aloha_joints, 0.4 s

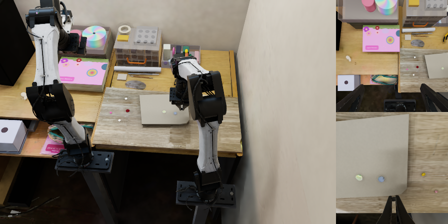R joints 17 110 81 -60 0 15, 312 -63 70, 1 1 -100, 24 -97 0, 8. L joints 14 78 98 -84 6 12, 258 343 315, 44 11 -89, 22 -98 -1, 95. Camera -445 -221 1056, 58 17 -80, 28 -96 0
[0.237, 1.354, 1.710, -1.470, 0.098, 0.210, 1.00, 0.296, 1.920, 1.406, -1.045, 0.003, 0.256, 0.09]

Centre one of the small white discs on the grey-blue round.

[0.237, 1.354, 1.710, -1.470, 0.098, 0.210, 1.00, 0.358, 2.030, 1.465, -1.016, 0.000, 0.360, 0.01]
